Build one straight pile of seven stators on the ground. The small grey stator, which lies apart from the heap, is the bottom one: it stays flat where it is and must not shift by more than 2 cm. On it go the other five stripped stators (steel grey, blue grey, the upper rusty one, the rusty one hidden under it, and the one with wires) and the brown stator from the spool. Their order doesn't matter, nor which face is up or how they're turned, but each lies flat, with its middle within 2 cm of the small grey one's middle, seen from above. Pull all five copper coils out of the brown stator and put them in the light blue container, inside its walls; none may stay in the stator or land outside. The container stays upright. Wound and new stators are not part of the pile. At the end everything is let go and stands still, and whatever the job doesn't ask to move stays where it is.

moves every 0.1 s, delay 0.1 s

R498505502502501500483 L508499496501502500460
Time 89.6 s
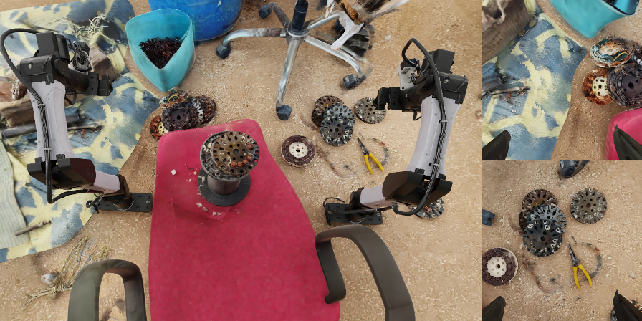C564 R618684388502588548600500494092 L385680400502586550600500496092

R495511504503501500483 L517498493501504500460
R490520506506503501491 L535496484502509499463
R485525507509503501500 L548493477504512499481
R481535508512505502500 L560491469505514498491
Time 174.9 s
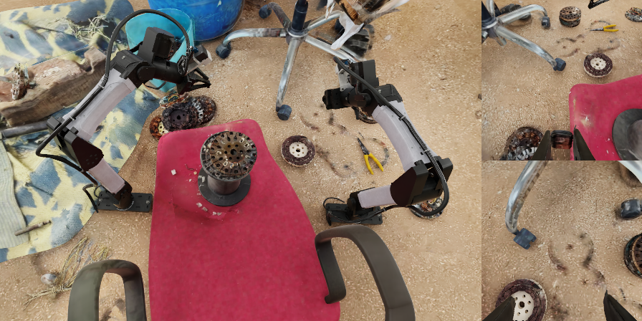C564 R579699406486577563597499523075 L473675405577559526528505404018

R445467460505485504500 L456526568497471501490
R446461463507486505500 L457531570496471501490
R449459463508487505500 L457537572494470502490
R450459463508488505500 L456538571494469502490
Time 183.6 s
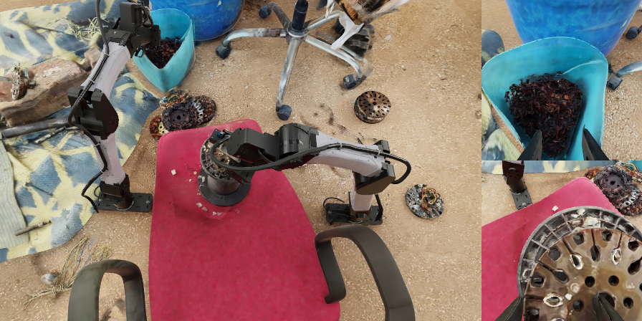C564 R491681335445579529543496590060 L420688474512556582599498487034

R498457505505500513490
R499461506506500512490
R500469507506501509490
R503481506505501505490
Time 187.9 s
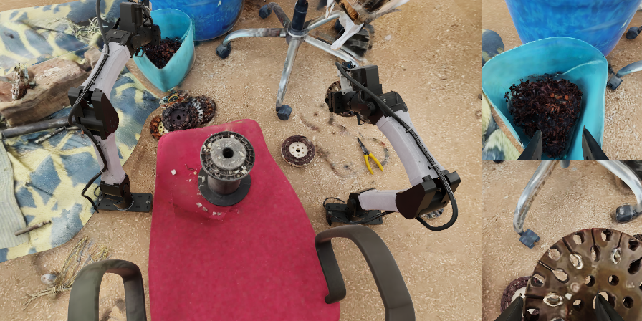C564 R582695403490573568598496518060 L420689475512556582599498487034

R540556528488509500490
R540556527488509501490
R541555528489509502490
R541554528490510502490
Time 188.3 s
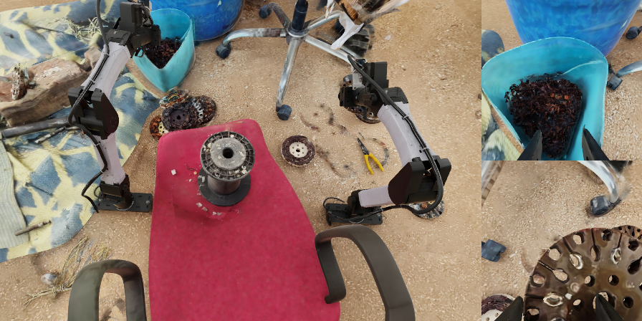C564 R598704414503575566600494503060 L420689475512556582599498487034

R542555526489510502490
R542554525489511503490
R545550527491512503490
R547542531494512502490
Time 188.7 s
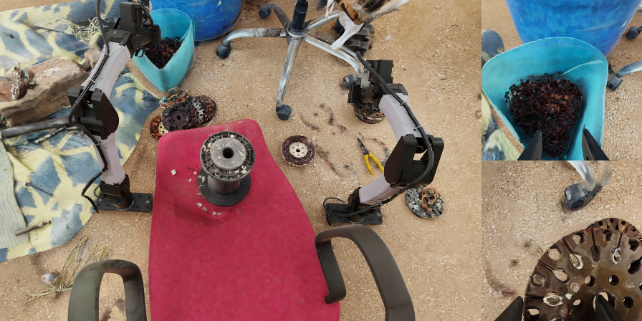C564 R613718422512580559599493489060 L420689475512556582599498487034

R547534534496513501490
R548530534498514501490
R540533530498512501490
R533539524497510502490
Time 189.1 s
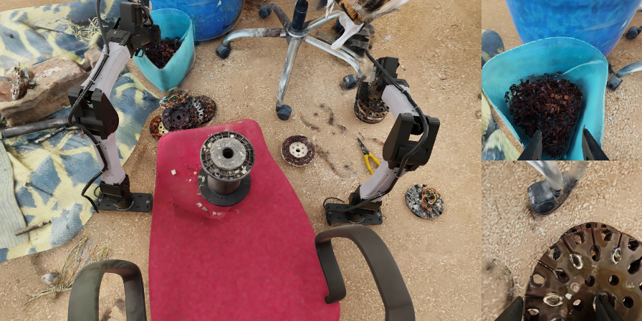C564 R627727432521581555597491476060 L420689475512556582599498487034

R521542516497507503490
R512542512497504503490
R506537508497503503490
R504535505497502503490
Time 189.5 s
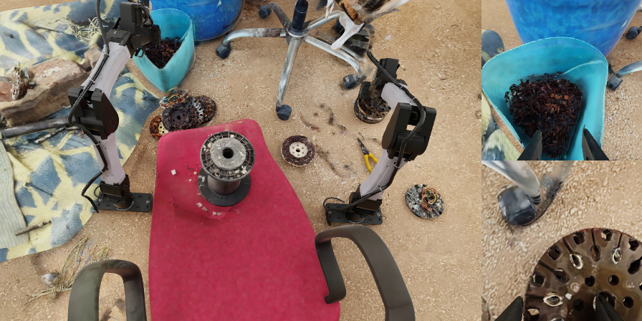C564 R634735439524581554595491471060 L420689475512556582599498487034

R503530501496502504490
R502527498496502504490
R502524496496502504490
R502523496496502504490
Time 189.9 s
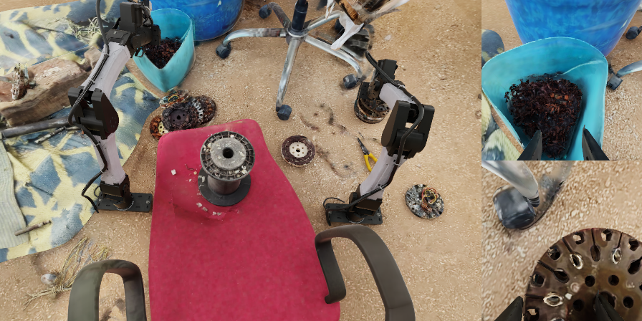C564 R634737440525580554595491470060 L420689475512556582599498487034

R501523496496501503490
R502523496496501503490
R501521495496501503490
R500517494496501503490
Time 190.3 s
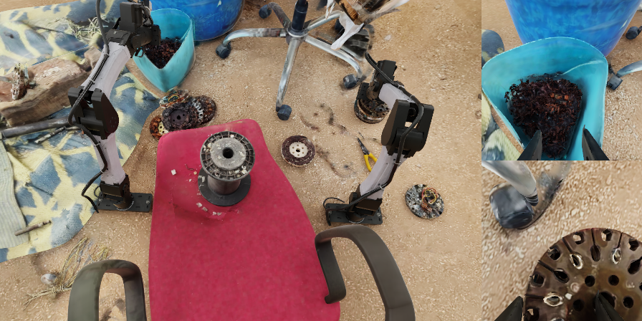C564 R635740440525581553595491470060 L420689475512556582599498487034

R499510495498500502490
R497506497
R497504498
R498501499
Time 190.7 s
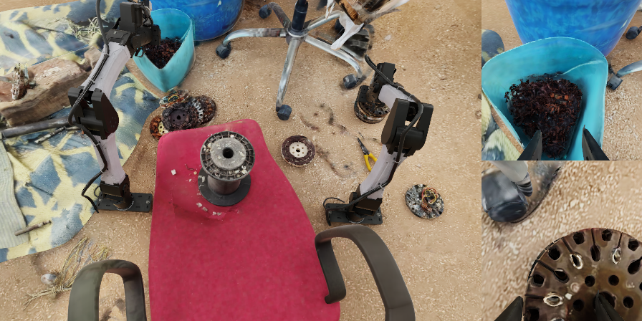C564 R635743439524583551595492469060 L420689475512556582599498487034

hold
hold
R497498500500500501516
R496496501500500501516
R495492501500500501514
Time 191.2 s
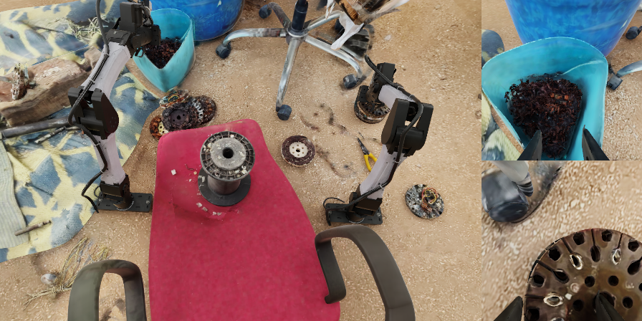C564 R635742440524582552595492469068 L420689475512556582599498487034

R494493498
R494490495496500502500
R495487492495500502500
R501485480497505502500
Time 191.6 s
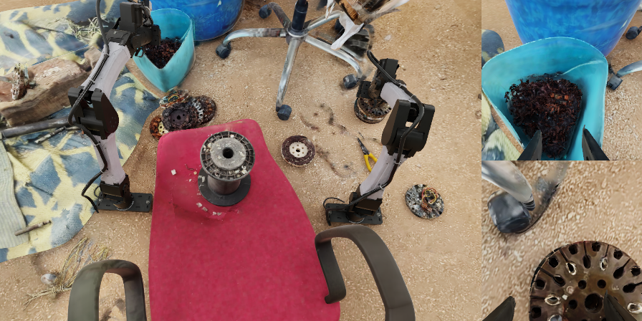C564 R636737441525581554594491468075 L420689475512556582599498487034

R506485468498510502500
R512499447498517502500
R518519429496523502500
R524534418495528503500
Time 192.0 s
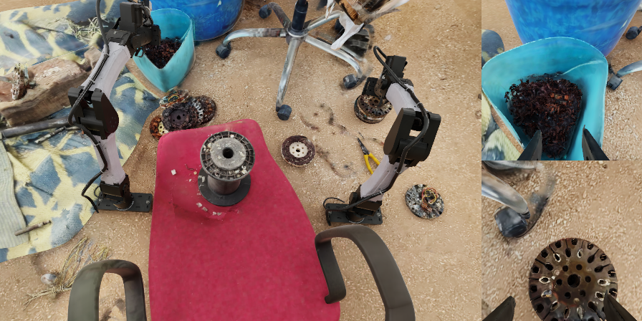C564 R639726433532576556591491459075 L420689475512556582599498487034

R525537415495530503500
R526534414497531503500
R526531415498531502500
R525531415498531502500
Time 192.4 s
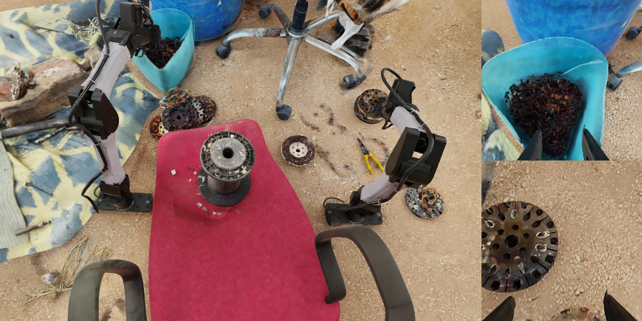C564 R649731409548574546575492435075 L420689475512556582599498487034

R524532415497531503500
R523532414497531503500
R522532415498530503500
R520532415499530503500
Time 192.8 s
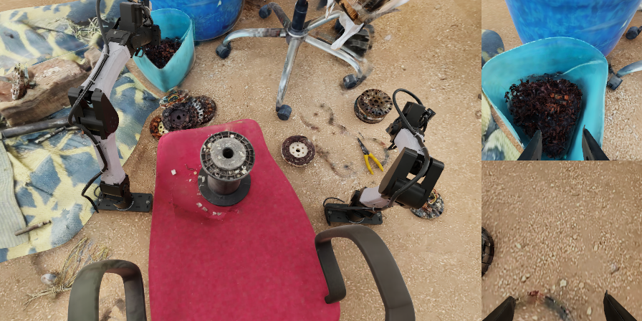C564 R660734384563571531550494414075 L420689475512556582599498487034

R519533416498529504500
R516533420498527505500
R513533426498525505500
R506536439498520506500
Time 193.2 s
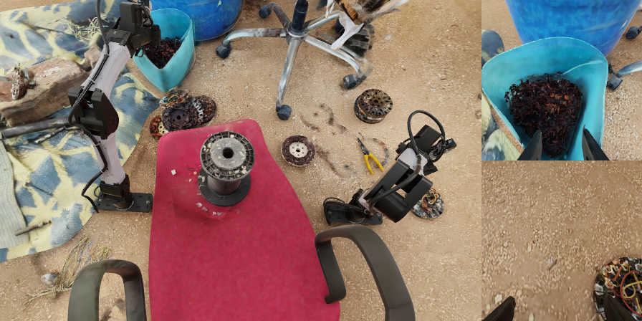C564 R671737359573567513519498402075 L420689475512556582599498487034

R501539450498515507500
R494543468497508509500
R488546482496503511500
R484544491496499512500
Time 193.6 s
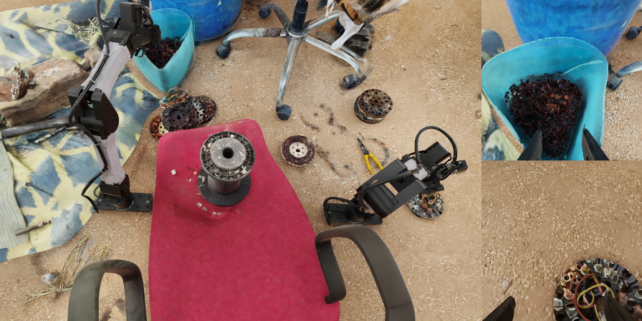C564 R677740345577564501500501400075 L420689475512556582599498487034

R482538493496499512500
R483531494496498511500
R484529495496498511500
R484529495496498511500
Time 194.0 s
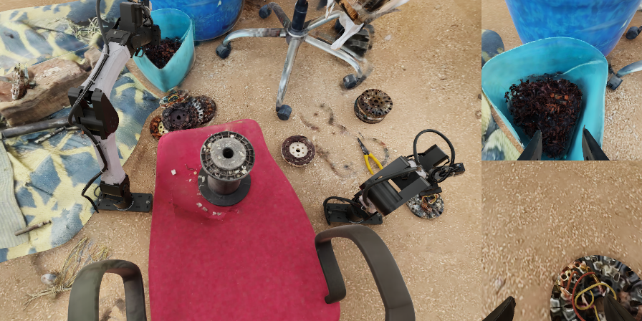C564 R677743344577564500500500400075 L420689475512556582599498487034

R484530495496499511500
R486524496497499509500
R490515497498499506500
R495507499500500503500
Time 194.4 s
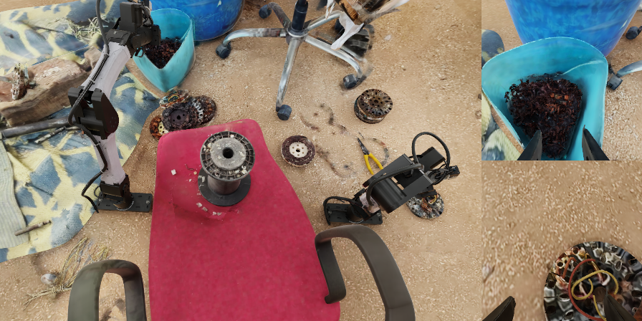C564 R674749343572570499501497400075 L420689475512556582599498487034

R498503500
R499502499
hold
hold
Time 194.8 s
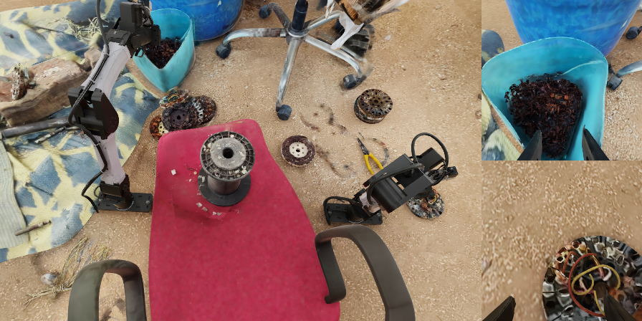C564 R673750343570571499502497400075 L420689475512556582599498487034

hold
R503506495499500502500
R506512491498500504500
R506514492498500504500
R506512498499498503500
R504510501499497502500
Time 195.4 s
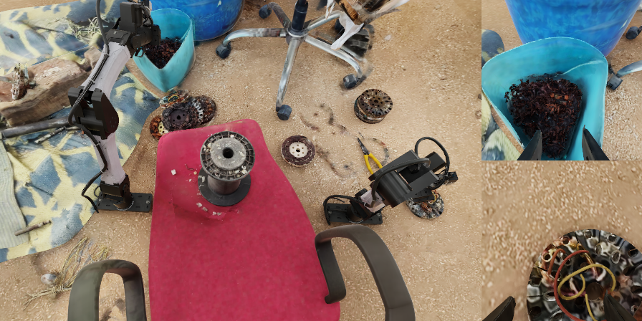C564 R674754340566575496499495400075 L420689475512556582599498487034

R503509502499497502500
R503507502
R502507502499498501500
R500505501
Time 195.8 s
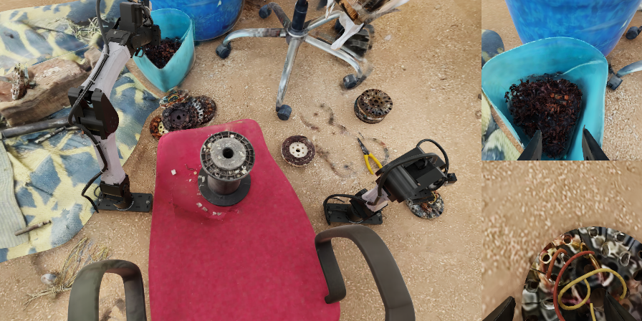C564 R675757340565576496500495400075 L420689475512556582599498487034

R499504500
R499504500
R499504500
R499504500
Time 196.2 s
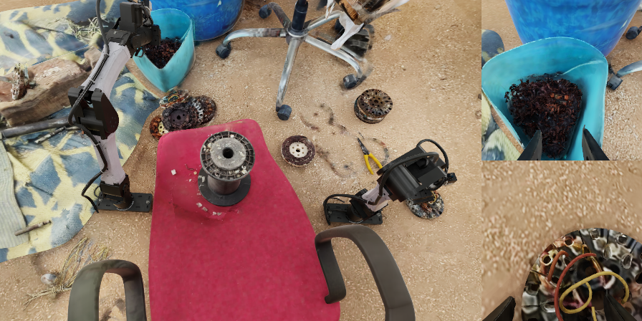C564 R675758340565576496501494400075 L420689475512556582599498487034

R499503500
R499503500
R499503499
R499503499
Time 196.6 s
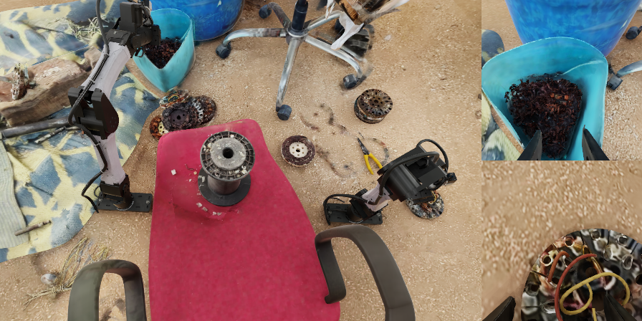C564 R675758340565576496502494400075 L420689475512556582599498487034

R499502500500500501460
R499502499500500501460
R497502500501501502460
R497501500502502502460
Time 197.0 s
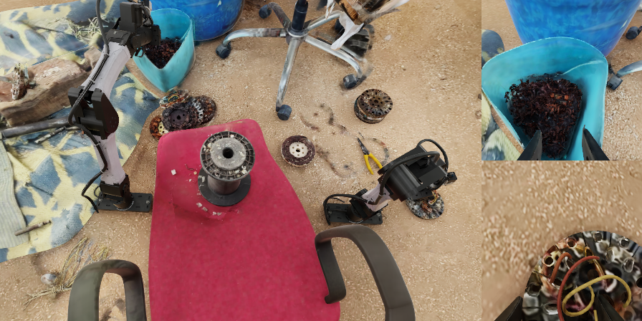C564 R675758340565576496503492400060 L420689475512556582599498487034

R498498500502502501460
R499495501502502501490
R499493501502502501490
R500491501502502500490
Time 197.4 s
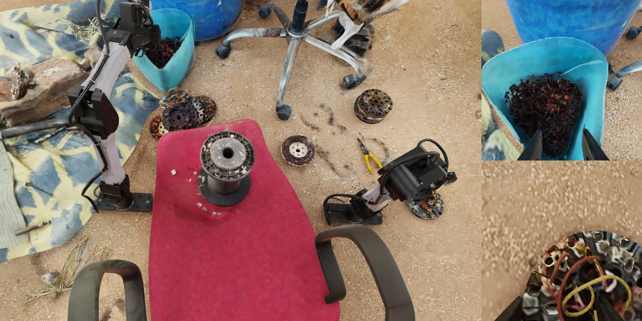C564 R675758340564576496503492400060 L420689475512556582599498487034

R501488501503502499490
R502485502503502498490
R504482503503502497490
R507478503503502496490
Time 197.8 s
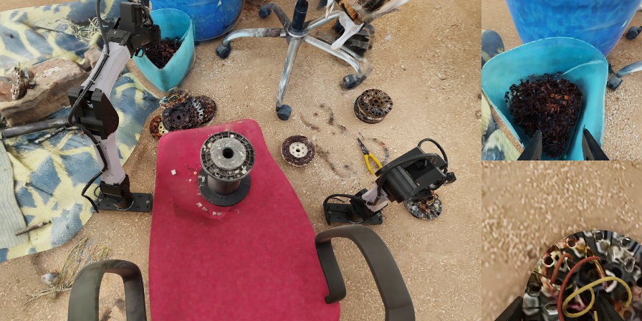C564 R673758339561579496504491400060 L420689475512556582599498487034

R509471504503502495490
R511464504503502494490
R515459505504502492490
R521453507504502489490
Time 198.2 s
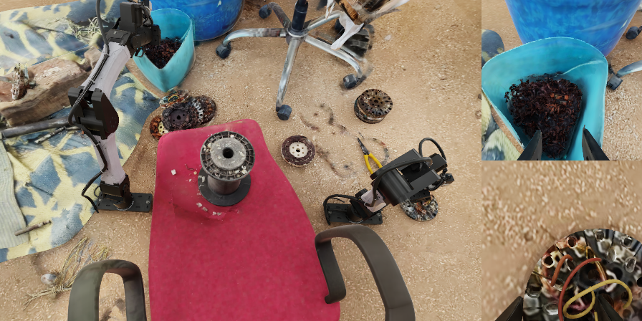C564 R669758338555583495504491401060 L420689475512556582599498487034

R526454507504502486490
R530455508503502484490
R532456507503502483490
R532456506502502483490
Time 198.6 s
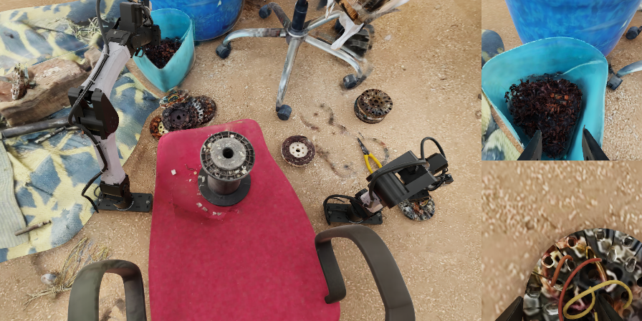C564 R666757338551586496504493400060 L420689475512556582599498487034

R532456506502502483490
R532456506502502483490
R529460505501502484490
R522470502500502488490
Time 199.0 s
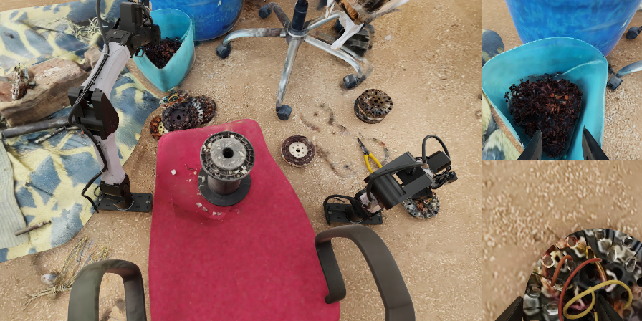C564 R670752340557582498504495400060 L420689475512556582599498487034

R513484499498502493490
R505494498498501497490
R502498499
R502499501
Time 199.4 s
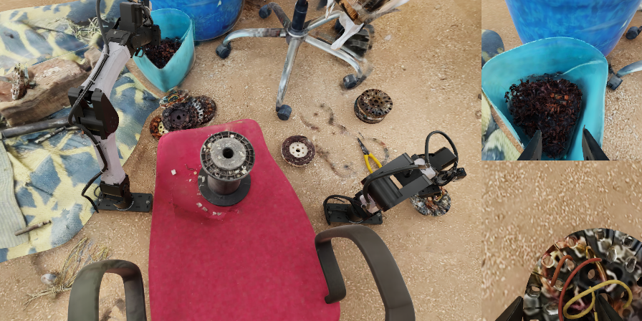C564 R674747340563578496501494400060 L420689475512556582599498487034

R501499502
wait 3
R499497504500498500490
R498493508500497500490
R495488515500495500490
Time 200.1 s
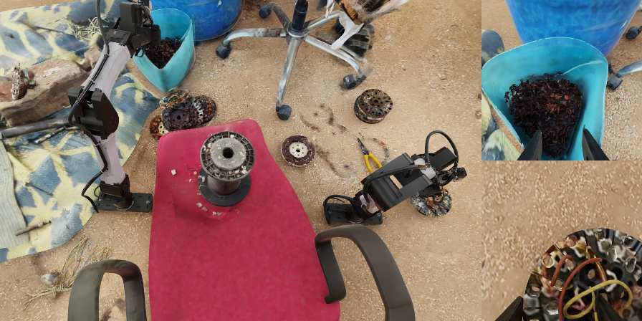C564 R674746340563577496501494400060 L420689475512556582599498487034

R492483521500493501490
R490477527500491500490
R490473530501490500490
R488470536501489499490
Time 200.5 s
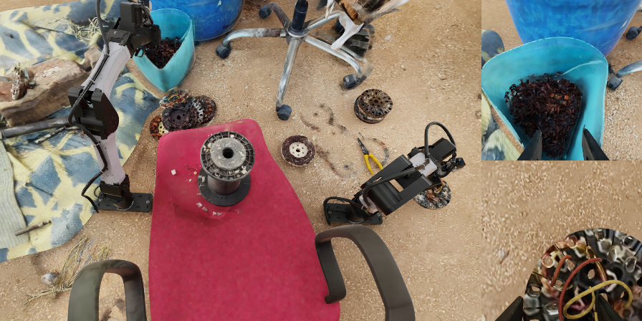C564 R672741347562579501511492401060 L420689475512556582599498487034

R485469540501487500490
R482473546500485500490
R481478549500484501490
R479489552499483502490
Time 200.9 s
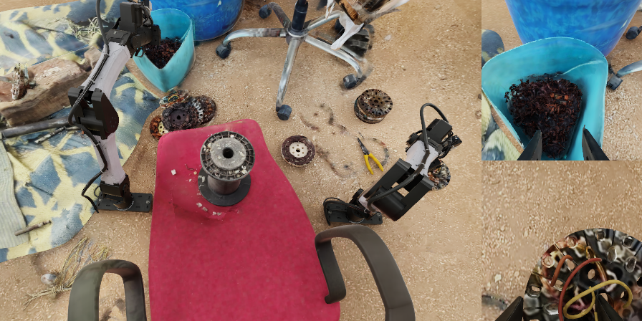C564 R667731362561578512529492405060 L420689475512556582599498487034

R478500552498483503490
R475508551496482504490
R475509550496482504490
R476506553496481504490
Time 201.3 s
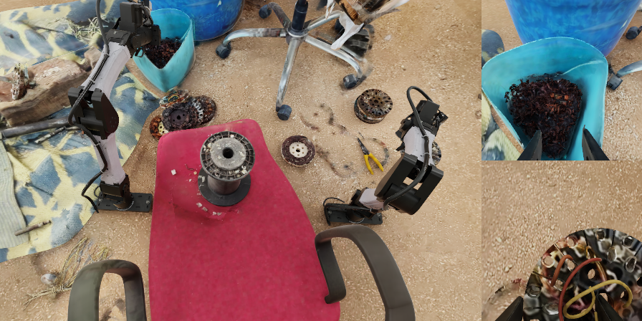C564 R660728380557579524549491413060 L420689475512556582599498487034

R476504555497479503490
R475504556498478503490
R473505556497478504490
R472506556497477504490
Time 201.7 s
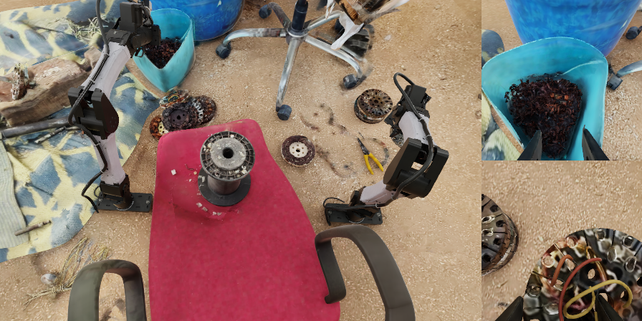C564 R653728398550580533566489426060 L420689475512556582599498487034

R472506556497477504490
R471506555497476504490
R471506556497476504490
R470505555497476504490
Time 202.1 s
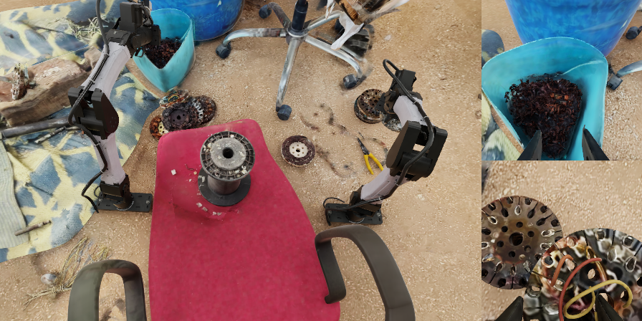C564 R646729417541581541581489442060 L420689475512556582599498487034

R469505553496476505490
R473513543497480505490
R477520536498483505490
R483527522498488504490
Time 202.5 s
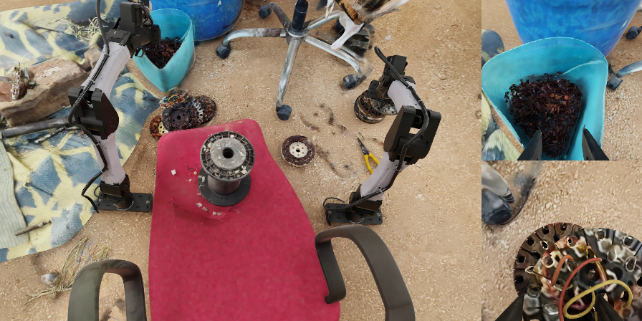C564 R639730433531583547591488461060 L420689475512556582599498487034

R488529515498492504490
R490524510499495504490
R491521507500496504490
R490515504500497504490
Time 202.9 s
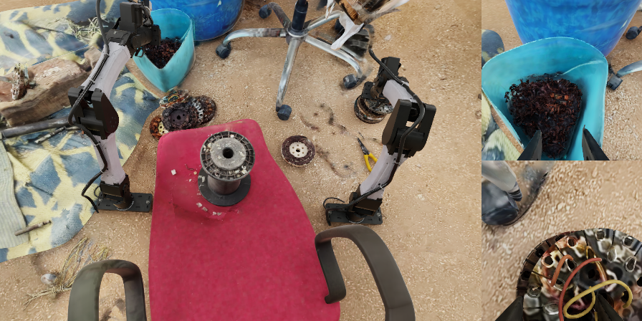C564 R638738439528583547593488466060 L420689475512556582599498487034

R489512500499497505490
R488511497498497505490
R488511497498497505490
R488511497498497505490
R488511497498497505490
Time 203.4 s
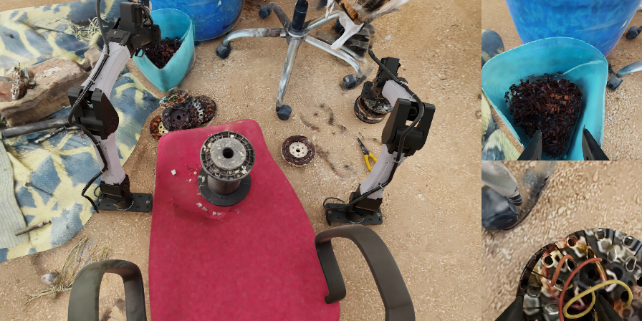C564 R638738440528583549593488466060 L420689475512556582599498487034

R489511497498497504490
R492510496498498504490
R495509495498499503490
R498507496
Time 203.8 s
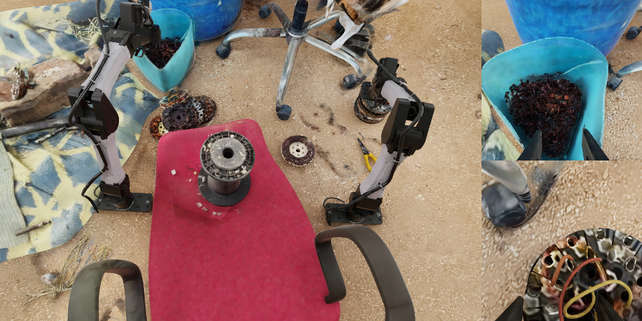C564 R636739440524584549595491469060 L420689475512556582599498487034

R500505497
R501503498
R501503498
R498499499499501500517
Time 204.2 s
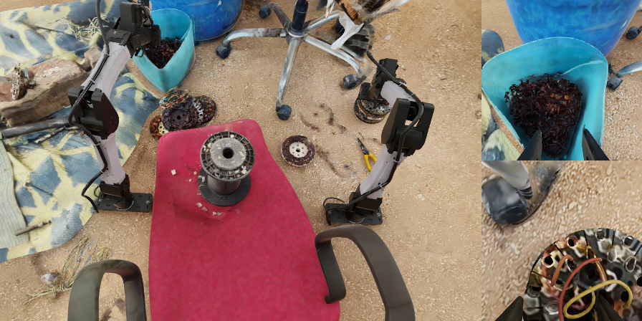C564 R636740440524584549595491469060 L420689475512556582599498487034

R496496501499501500517
R496492502499501500515
R494490501
R494485497498500502500
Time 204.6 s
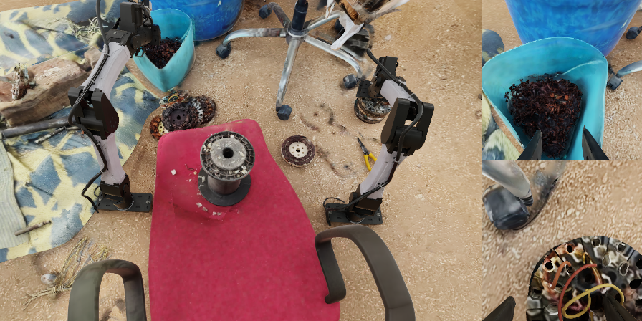C564 R636737441526583550594490469075 L420689475512556582599498487034

R494479496498500503500
R497470484499502503500
R499464472500504502500
R504471449500507502500
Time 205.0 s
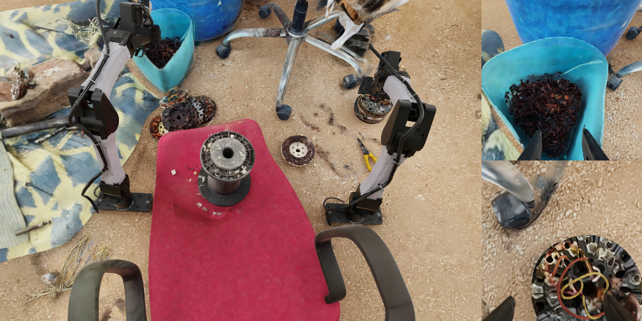C564 R635730439526583549594489469075 L420689475512556582599498487034

R507483431499510503500
R510499416495512504500
R511506413494513505500
R508509422494512505500
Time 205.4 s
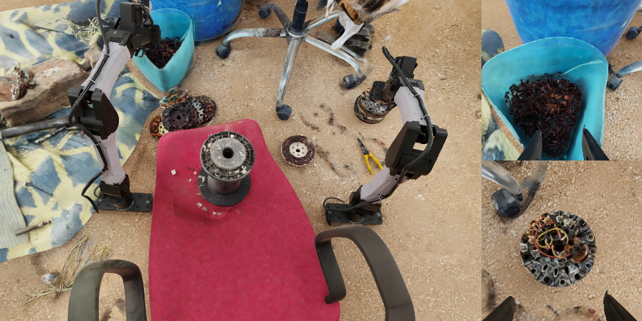C564 R638718419531580550591489460075 L420689475512556582599498487034

R506509432495511505500
R503512449495508505500
R501516460494506505500
R498519474493504506500
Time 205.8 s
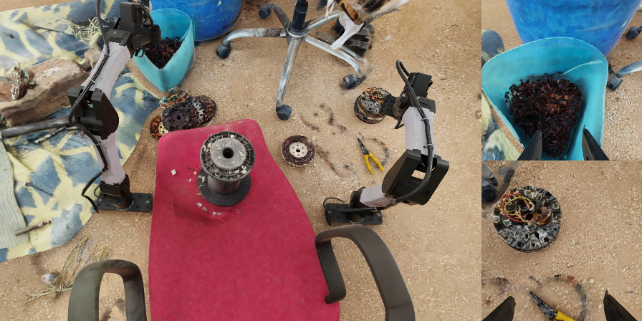C564 R642713401537579548587490451075 L420689475512556582599498487034

R496522482493502506500
R495522488493501506500
R495521489493501506500
R495520490494501506500
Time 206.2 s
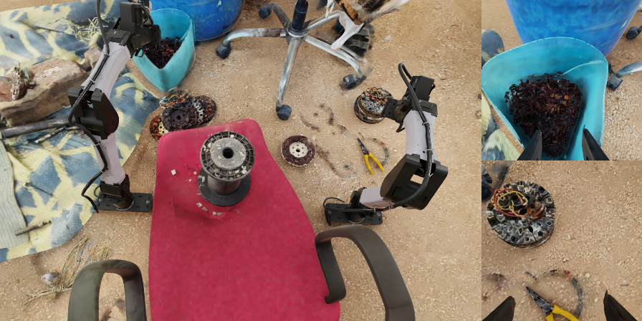C564 R643714398537580547586490450075 L420689475512556582599498487034

R495520490494501506500
R496517492495501505500
R496512496497500504500
R497508499498500503500
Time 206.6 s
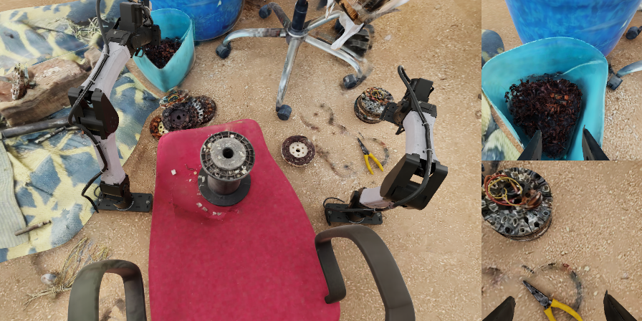C564 R642717395536583543585489449075 L420689475512556582599498487034

R498506500
R499505500
R500502500
hold
